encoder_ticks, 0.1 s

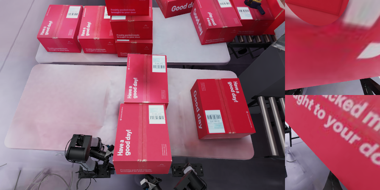R joints 128 105 50 -59 74 91, -14 -29 111, 83 51 -24, 56 -73 39, 0. L joints -5 101 20 -62 72 110, 51 144 83, -33 -93 -18, -81 18 56, 94. Camera -17 0 1248, 42 -1 -91, -1 -100 1
3503,3247,2617,1376,2895,3087,0,1988,3201,2273,1344,2871,3301,94

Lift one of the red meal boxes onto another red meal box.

3492,3245,2612,1369,2889,3080,0,1990,3194,2270,1243,2970,3274,95
